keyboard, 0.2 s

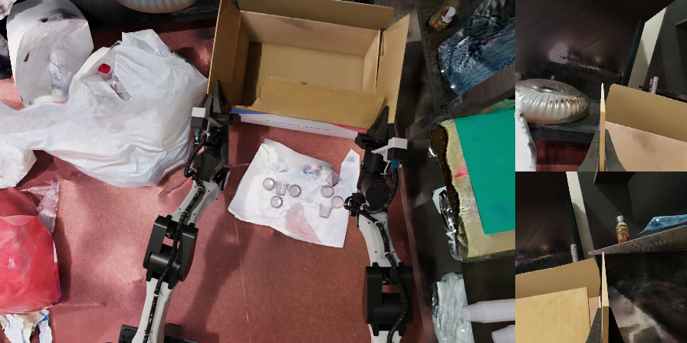R 220 998 202, 19 -35 92, 97 21 -12, 3. L -175 1007 273, 4 -37 93, 96 -24 -14, 3. Camera 1302, -8 99 7, 100 8 0

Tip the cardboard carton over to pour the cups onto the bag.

R> d1 r2 x3 L> a1 r4 s1 i1 x3
